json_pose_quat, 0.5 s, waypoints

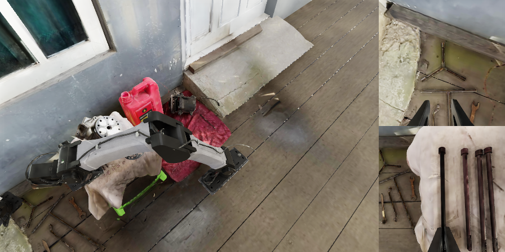R 293 98 323, 45 2 -89, -1 -100 -3, 5. L 449 408 181, 45 17 -88, 34 -94 -1, 29. Camera -120 -17 1014, 39 -34 -85, -66 -75 -1
{"right": {"position": [0.293, 0.098, 0.323], "rotation": [0.014, -0.973, 0.010, -0.230], "gripper": 0.005}, "left": {"position": [0.449, 0.408, 0.181], "rotation": [0.047, -0.954, -0.169, -0.244], "gripper": 0.029}}

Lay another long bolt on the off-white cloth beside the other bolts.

{"right": {"position": [0.298, 0.092, 0.322], "rotation": [-0.002, -0.972, 0.001, -0.236], "gripper": 0.000}, "left": {"rotation": [0.047, -0.954, -0.170, -0.244], "gripper": 0.030}}
